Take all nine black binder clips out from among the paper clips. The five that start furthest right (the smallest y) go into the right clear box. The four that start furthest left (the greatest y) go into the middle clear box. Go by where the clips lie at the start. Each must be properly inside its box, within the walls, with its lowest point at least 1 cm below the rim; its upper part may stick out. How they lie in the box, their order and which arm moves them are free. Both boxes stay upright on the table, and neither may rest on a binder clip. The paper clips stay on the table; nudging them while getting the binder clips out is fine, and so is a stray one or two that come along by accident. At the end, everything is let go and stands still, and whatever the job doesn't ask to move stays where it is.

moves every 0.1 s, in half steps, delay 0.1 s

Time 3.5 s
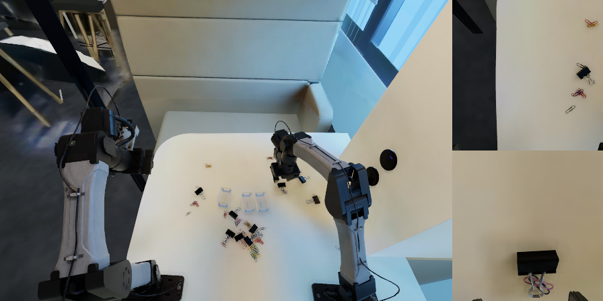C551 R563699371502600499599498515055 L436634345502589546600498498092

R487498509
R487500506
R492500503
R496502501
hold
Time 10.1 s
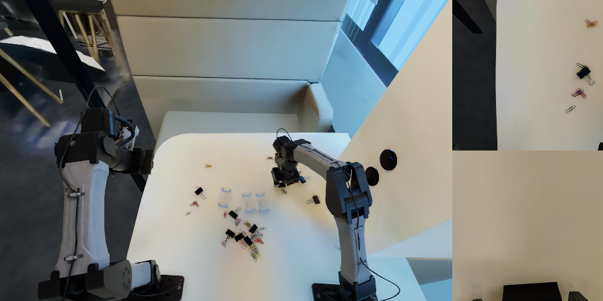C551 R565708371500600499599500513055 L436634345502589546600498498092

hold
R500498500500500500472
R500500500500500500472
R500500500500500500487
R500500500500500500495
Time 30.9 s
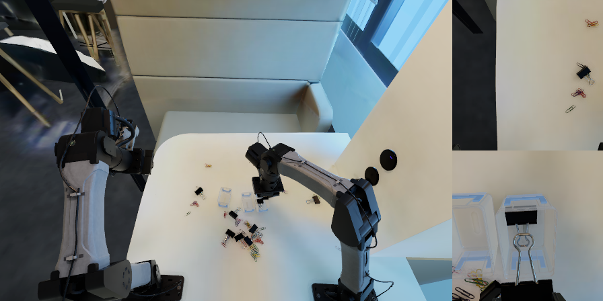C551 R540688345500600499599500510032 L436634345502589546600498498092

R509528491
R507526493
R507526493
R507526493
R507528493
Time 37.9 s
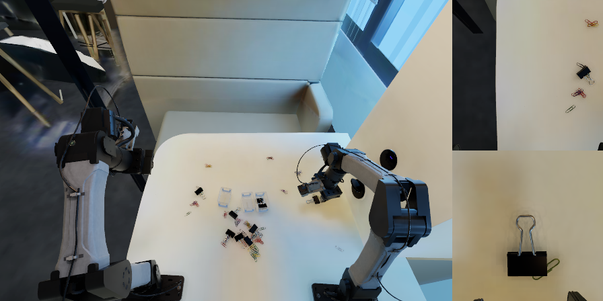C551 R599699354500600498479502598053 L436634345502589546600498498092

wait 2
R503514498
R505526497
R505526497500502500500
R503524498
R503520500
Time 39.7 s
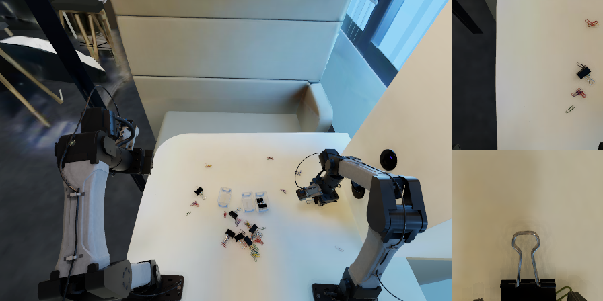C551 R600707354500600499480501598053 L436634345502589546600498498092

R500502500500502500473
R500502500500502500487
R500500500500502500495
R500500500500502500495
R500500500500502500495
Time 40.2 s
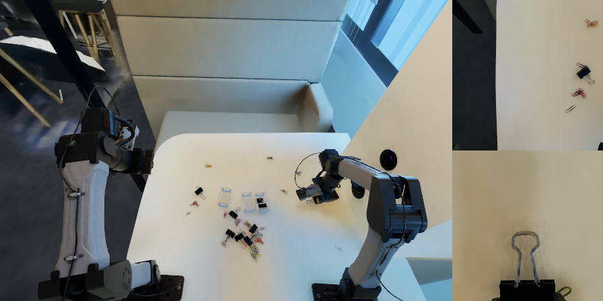C551 R600707354500600499480501598032 L436634345502589546600498498092

R500500500500500500505
hold
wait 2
R497474510
R497448520
R485430523504510499500
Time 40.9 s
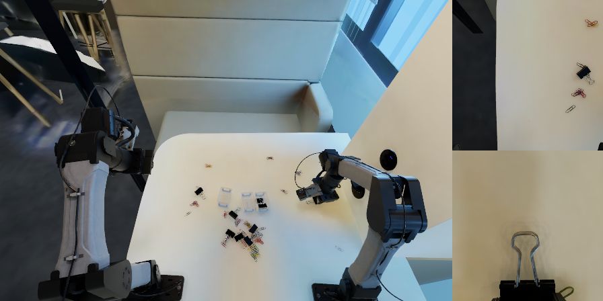C551 R600706353500600495480505598032 L436634345502589546600498498092

R473422527510522500500
R460426513510536500500
R447422511512542499500
R439418511514548500500
R438420513517552500500
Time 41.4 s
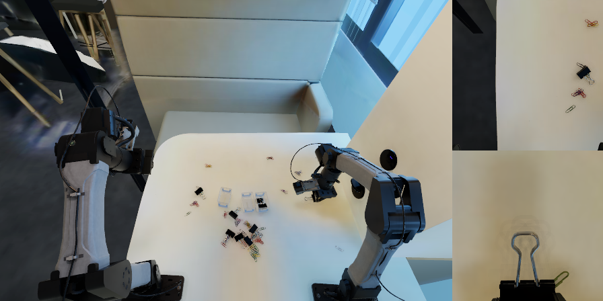C551 R594698352501600493500507600032 L436634345502589546600498498092

R435424509516554501500
R436428506514556500500
R433432506513556501500
R432432504516558501500
R431434503516558501500
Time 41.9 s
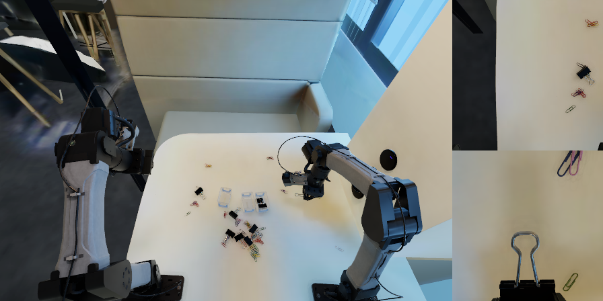C551 R582692350501600493531506595032 L436634345502589546600498498092

R430434501514558502500
R431436503514558502500
R430438501515558504500
R427444501515556504500
R427446498512556503500
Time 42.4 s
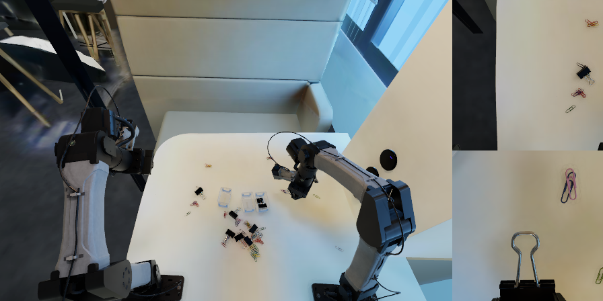C551 R569687348502600495561503579032 L436634345502589546600498498092

R426448496512556503500
R424454497511558505500
R425462495508558504500
R426470496507558503500
R425480495504558502500
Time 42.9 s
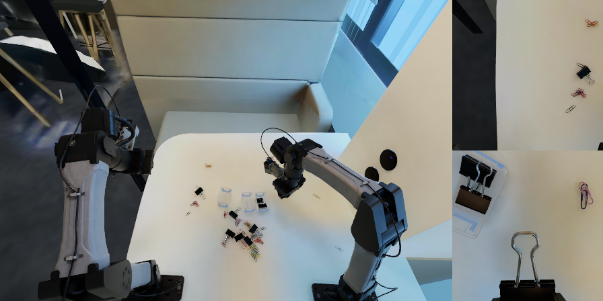C551 R555682345501600498583501555032 L436634345502589546600498498092

R428484495504556502500
R447484498505542504500
R456490500505538504500
R460494502505534504500
R458498500505530504500
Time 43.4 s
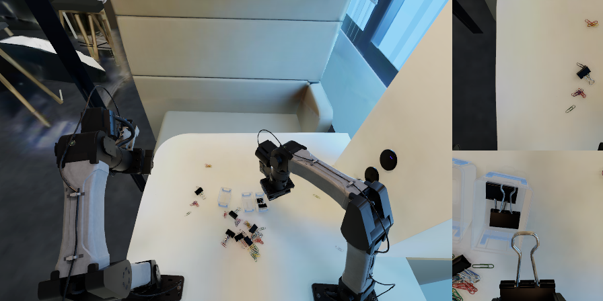C551 R547683343502600496595499530032 L436634345502589546600498498092

R460496502506524505500
R469494505508520504500
R476498505506518505500
R481502504505516504500
R484508499501514502500
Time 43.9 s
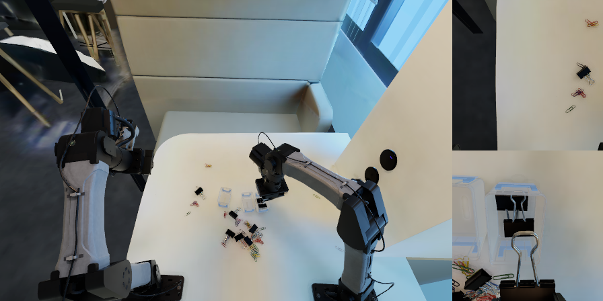C551 R543685344500600499599500517032 L436634345502589546600498498092

R488514494500512500500
R488512494500510500500
R490504493
R489498495
R489496495
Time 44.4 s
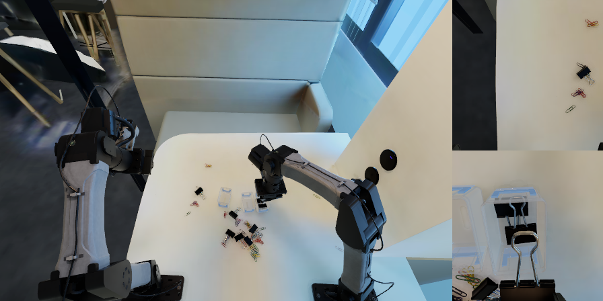C551 R542687343500600499600500509032 L436634345502589546600498498092

R489496495
R489496495
R490496497
R494496499
R497498500
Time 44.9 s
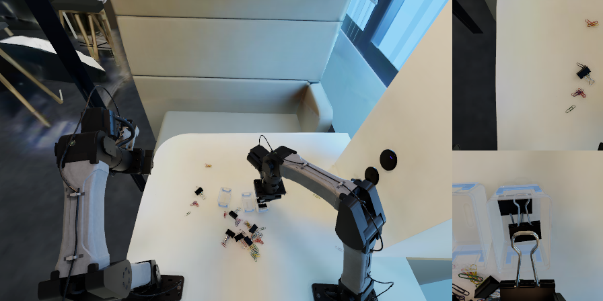C551 R541687342500600499599500510032 L436634345502589546600498498092

R498498501
hold
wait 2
R500510497
R502520496
R507520493
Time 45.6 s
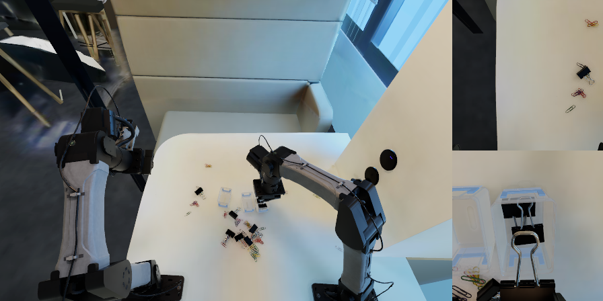C551 R541689343499600500599501510032 L436634345502589546600498498092

R505518494
R503514498
R502516499
R503518498
R503514498
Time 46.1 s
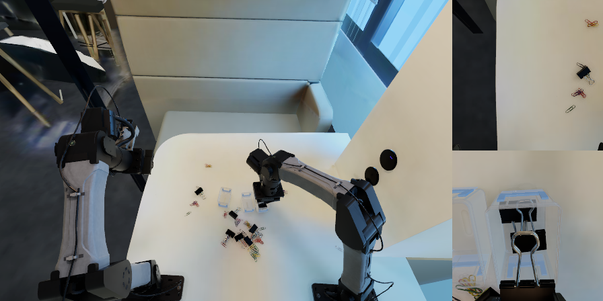C551 R541692343499600500599501510032 L436634345502589546600498498092

R503518498
R502520499
R503520498
R504516495
R504512495
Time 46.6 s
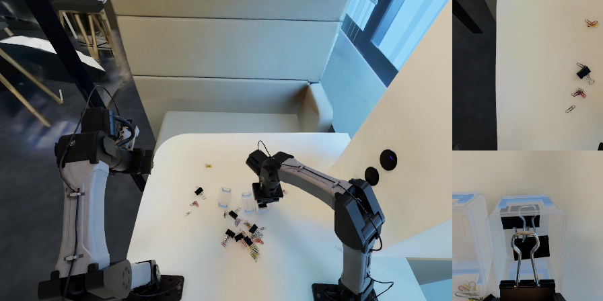C551 R540694343499600500599501510032 L436634345502589546600498498092

R504510495
R504510495
R504508495
R503506498
R502504499
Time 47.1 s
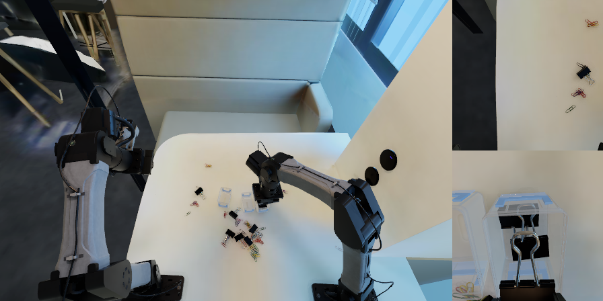C551 R541694343499600500599501510032 L436634345502589546600498498092

R502504499
R502502499500498500514
R502500499500498500513
R500498500500498500508
hold
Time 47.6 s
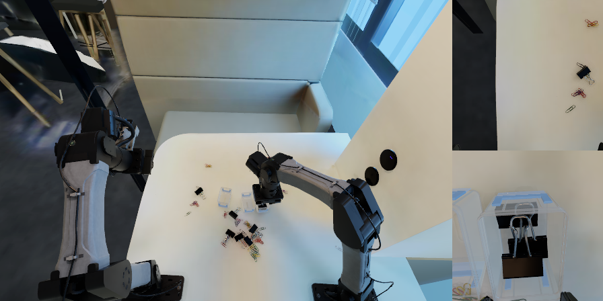C551 R541695342500600499599500510044 L436634345502589546600498498092

hold
hold
hold
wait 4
R493472507
R485444513
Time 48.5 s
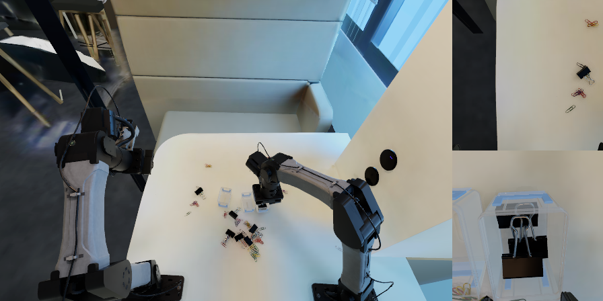C551 R541695342501600498599499511045 L436634345502589546600498498092

R474436501505490504500
R469446480506480505500
R472466454504466502505
R471466445505456504505
R476474439506452505500
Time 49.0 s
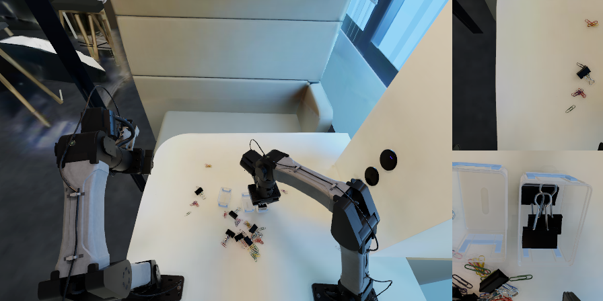C551 R535688337501600498597499526049 L436634345502589546600498498092

R479486436503450505500
R481504440502450503500
R480514448502450503500
R489508464502464503500
R494508477505468504500
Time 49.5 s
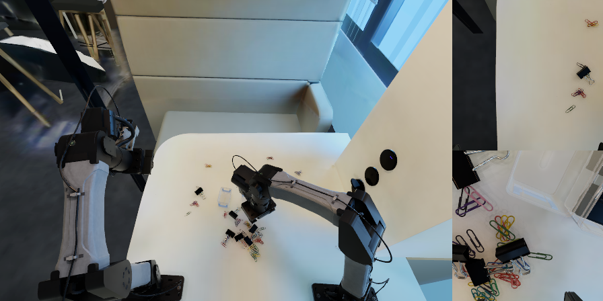C551 R531691325503600497583499555049 L436634345502589546600498498092

R495510486506472505500
R497512485503472505500
R500510486502476503500
R501500492502484503500
R501500494502486503500
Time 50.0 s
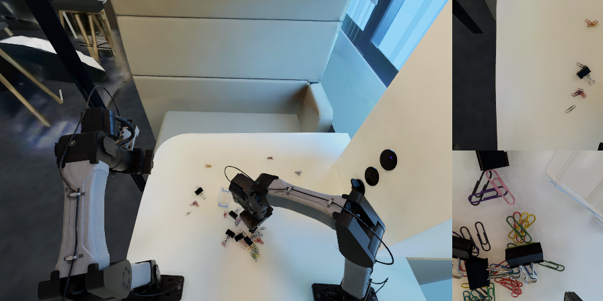C551 R530696323502600498574500567049 L436634345502589546600498498092

R500502497503488505500
R500506497502486503500
R502508496502486503500
R500508497502486503500
R502506496501488502500
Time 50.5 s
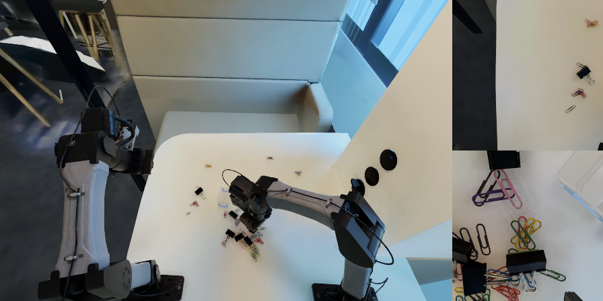C551 R530698323501600499568500573049 L436634345502589546600498498092

R502502496501492502500
hold
R502500496
R502498496
R502498496
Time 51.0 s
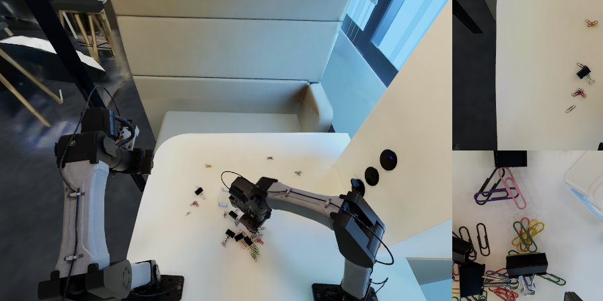C551 R530699323501600499566500575049 L436634345502589546600498498092

R502496499
R500494500
R498492501
R500492500
R498492501
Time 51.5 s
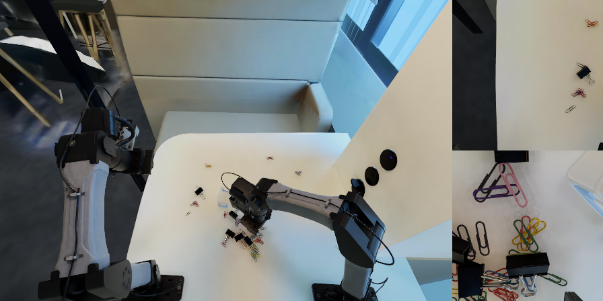C551 R530699322501600499565500576049 L436634345502589546600498498092

R500496500
hold
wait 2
R500514503
R500526503501498502500
R501526502
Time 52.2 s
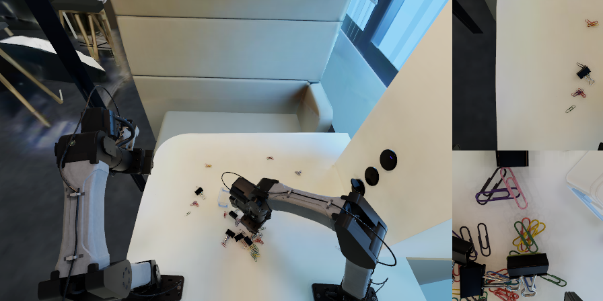C551 R529700323498600501565501576049 L436634345502589546600498498092

R506518498
R503512500
R503510500
R503510500
R503510500
R503510500
R503518500
R503524500
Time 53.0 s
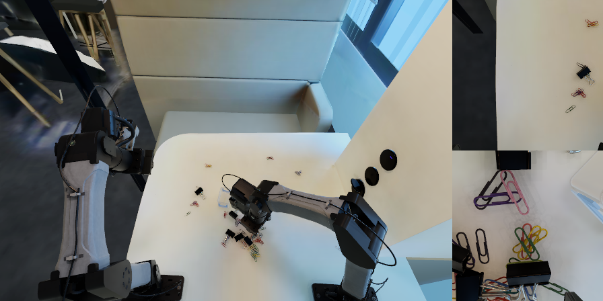C551 R529701323498600501565501576049 L436634345502589546600498498092

R504528499
R506528498497500495500
R506530498497500495500
R506532498497500495500
R505532497497500495500
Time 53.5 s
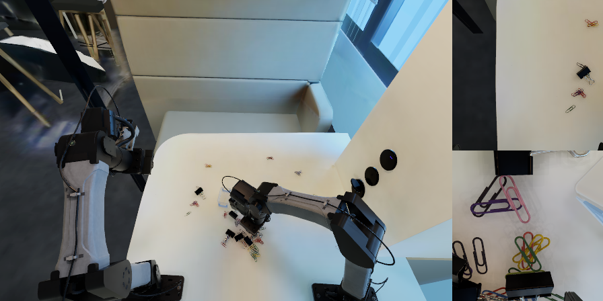C551 R529704323497600501564501577049 L436634345502589546600498498092

R505526497497500495500
R506520498497500495500
R504516499
R504514499
R504514499
R504514499
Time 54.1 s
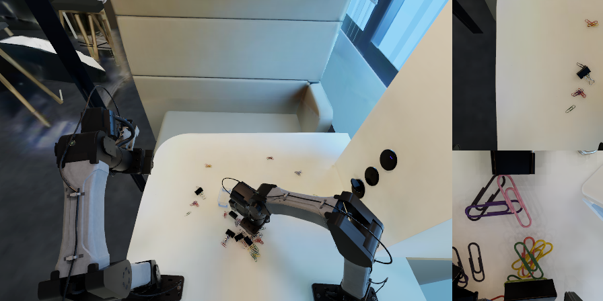C551 R529706323498600501564500577049 L436634345502589546600498498092

R504512499
R502506499
hold
hold
R501500502500500500477
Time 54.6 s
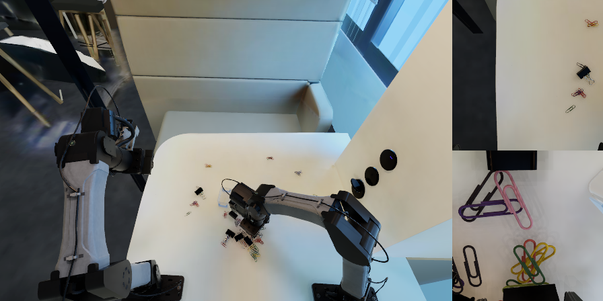C551 R530707322499600500564500577049 L436634345502589546600498498092

R501500502500500500477
R500500500500500500489
R500500500500500500495
R500500500500500500495
R500500500500500500495
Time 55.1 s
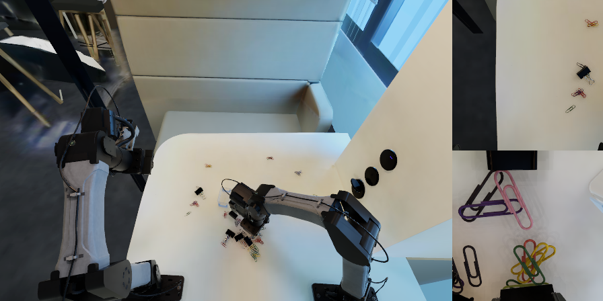C551 R530707322500600500564500577032 L436634345502589546600498498092

R500500500500500500505
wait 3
R493474507
R483446514
R483422524506510505500
R482410537513520515500
R501408539517532517500
R509398550523542523500
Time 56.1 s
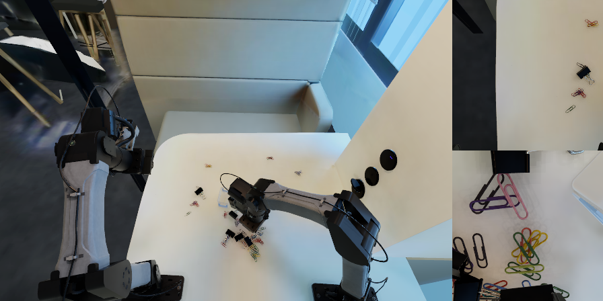C551 R530700324501600499568500573032 L436634345502589546600498498092

R511392561527548525500
R518398563528550522500
R523410570528550519500
R525416573530552518500
R526422582532552517500
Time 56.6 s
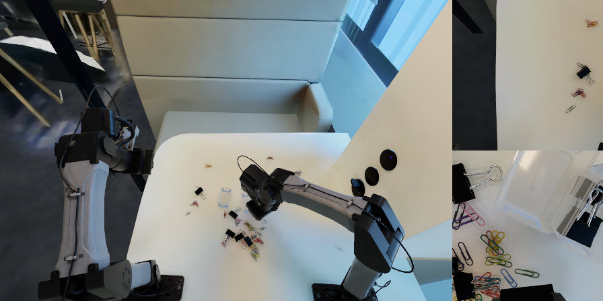C551 R534688333492599512586500552032 L436634345502589546600498498092

R526426582532550517500
R519436568526538513500
R516454557525534511500
R512466551527530510500
R515476546524530510500
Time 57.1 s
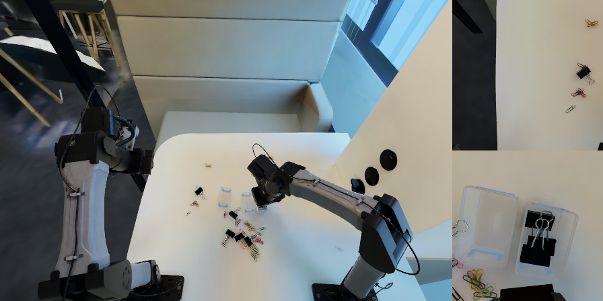C551 R536684344490596527595501532032 L436634345502589546600498498092

R525484531518528504500
R522484521514522502500
R519484516514520502500
R515486514514520502500
R514490510514520502500
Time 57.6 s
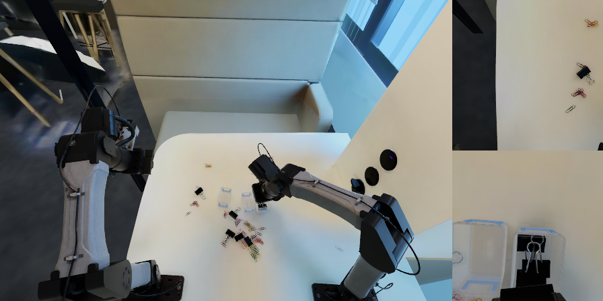C551 R538687347493594533598500522032 L436634345502589546600498498092

R511490509514520502500
R511490509514518502500
R509486509512516503500
R508482504511512502500
R505478504510508503500
